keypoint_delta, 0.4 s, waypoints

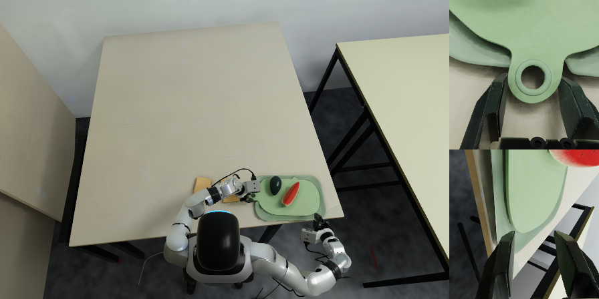R 388 1088 302, -9 55 83, -6 -83 55, 35. L 135 1137 416, 58 82 4, 6 0 -100, 43. Camera 1154, 1 87 50, 100 -1 0

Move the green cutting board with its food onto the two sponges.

R498509510500497503500504498 L499496504497501535502503450
